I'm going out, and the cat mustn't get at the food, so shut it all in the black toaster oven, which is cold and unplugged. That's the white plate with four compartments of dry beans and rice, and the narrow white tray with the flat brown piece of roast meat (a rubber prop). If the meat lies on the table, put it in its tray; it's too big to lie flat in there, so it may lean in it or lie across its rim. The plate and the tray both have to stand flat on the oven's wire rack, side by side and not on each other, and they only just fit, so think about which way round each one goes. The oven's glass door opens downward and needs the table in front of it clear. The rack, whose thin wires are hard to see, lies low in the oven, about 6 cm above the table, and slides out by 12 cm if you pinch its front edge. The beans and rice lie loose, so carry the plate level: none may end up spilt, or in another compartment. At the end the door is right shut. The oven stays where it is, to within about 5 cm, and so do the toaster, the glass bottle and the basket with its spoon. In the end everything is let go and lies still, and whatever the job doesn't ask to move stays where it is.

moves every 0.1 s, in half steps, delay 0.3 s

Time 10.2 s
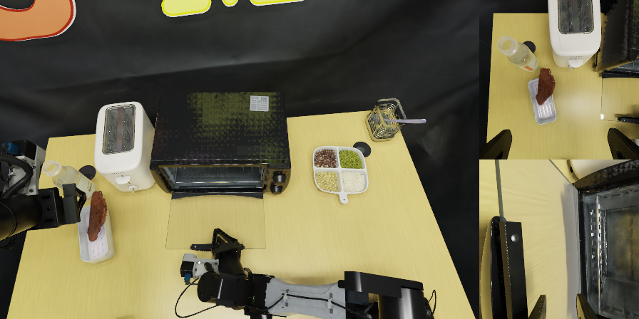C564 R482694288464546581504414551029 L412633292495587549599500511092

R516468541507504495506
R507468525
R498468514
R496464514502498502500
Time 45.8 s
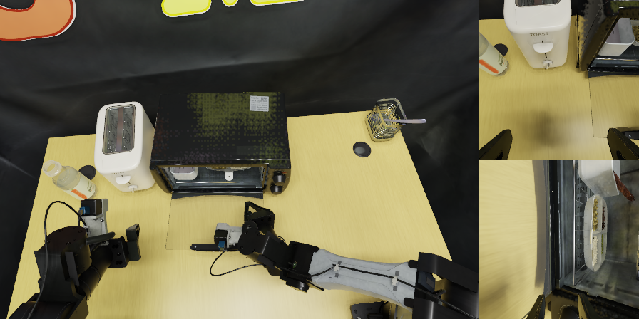C564 R503685302467552578500417556032 L430661284496571570600500505092

R511488423498498502509
R509482421499500504520
R513482421499504506520
R511482419499506506510
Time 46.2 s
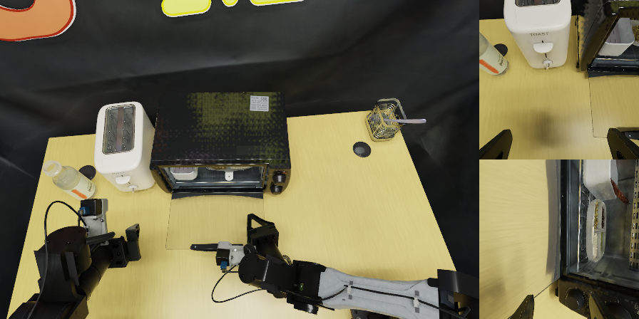C564 R504683291466553578498417556052 L430661284496571570600500505092

R506510444501506508509
R498528471502508512508
R499546490501506508500
R507560493
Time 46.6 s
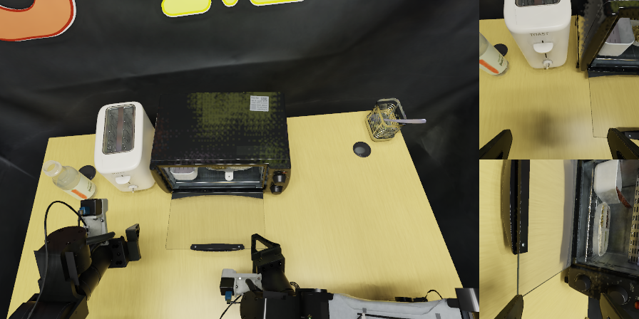C564 R507682277466554577495418556074 L430661284496571570600500505092

R506560497501502492500
R502550500
R504548503501500494500
R505544505501500492500
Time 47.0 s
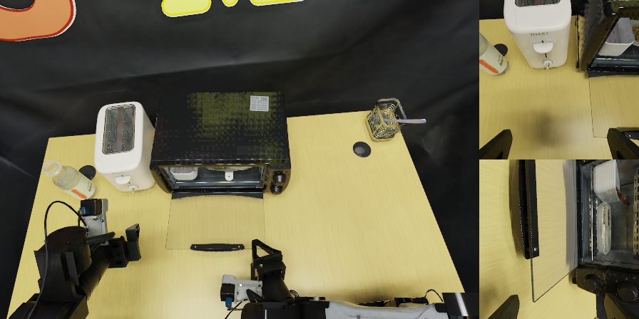C564 R507685275464552578502417556079 L430661284496571570600500505092

R505542505501500490500
R505540505501500490500
R505540505501498490500
R505540505501498490500
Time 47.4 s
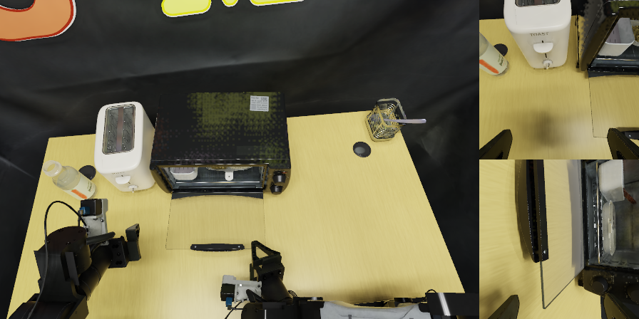C564 R506690275463551578504417556079 L430661284496571570600500505092

R507538505502498488500
R507532505500500488500
R507526505500500488500
R505524505499500490500
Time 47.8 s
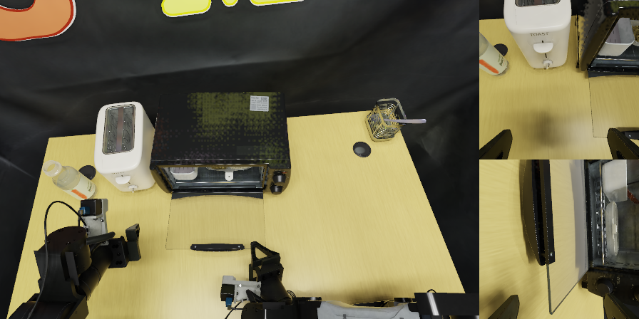C564 R506692275463550578505417556079 L430661284496571570600500505092

R505524505499500490500
R505524505501500490500
R503518505501498492500
R502510502
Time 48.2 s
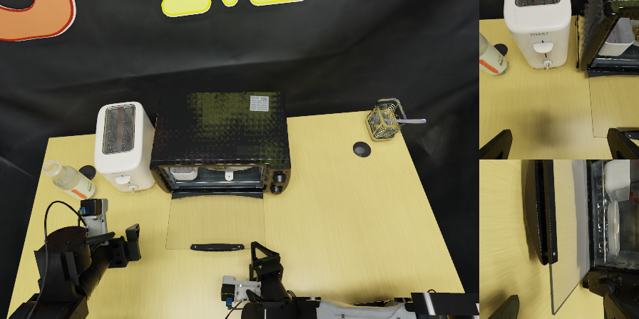C564 R506693275463551578504417556079 L430661284496571570600500505092

R500504500
R500504498
hold
hold
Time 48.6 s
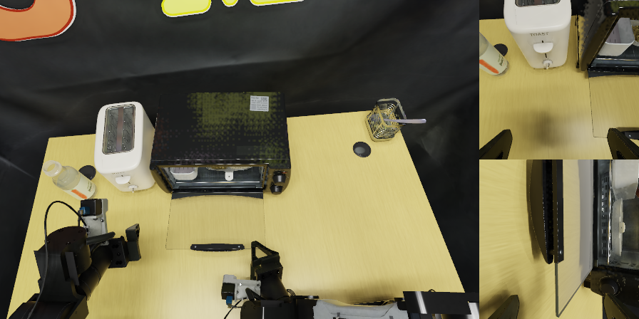C564 R507696276465551578501417555079 L430661284496571570600500505092

hold
hold
R495502520496498499500
R492504541494496501500
